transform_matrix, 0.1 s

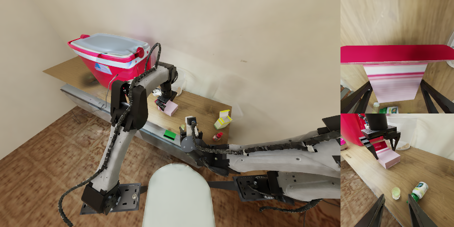R 263 -9 64, 90 16 -40, 18 -98 0, 46. L 449 77 39, 3 -5 -100, 78 -62 6, 93. Camera 38 92 511, 58 -5 -81, -5 -100 3
right matrix: 0.393 0.179 0.902 0.263 0.073 -0.984 0.163 -0.009 0.917 0.002 -0.400 0.064; gripper: 0.046
left matrix: 0.619 0.784 0.033 0.449 0.785 -0.617 -0.053 0.077 -0.022 0.059 -0.998 0.039; gripper: 0.093

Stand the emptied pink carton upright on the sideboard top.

right matrix: 0.393 0.180 0.902 0.263 0.073 -0.984 0.164 -0.009 0.917 0.001 -0.400 0.064; gripper: 0.045
left matrix: 0.620 0.783 0.054 0.451 0.785 -0.617 -0.060 0.077 -0.014 0.079 -0.997 0.037
